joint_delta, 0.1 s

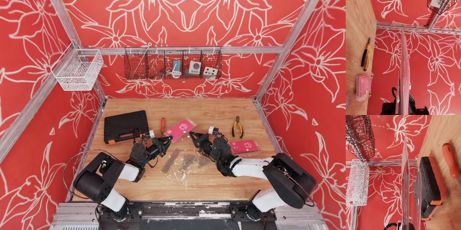R joints 39 88 29 51 0 89, 325 -37 168, 77 63 -12, -8 -8 -99, 1. L joints -27 90 17 73 24 -95, 300 75 163, 64 -77 2, 5 6 100, 9. Camera -133 58 875, 64 0 -77, 0 -100 -1

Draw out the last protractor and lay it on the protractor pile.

R500445455470499501499 L498499499498498502497
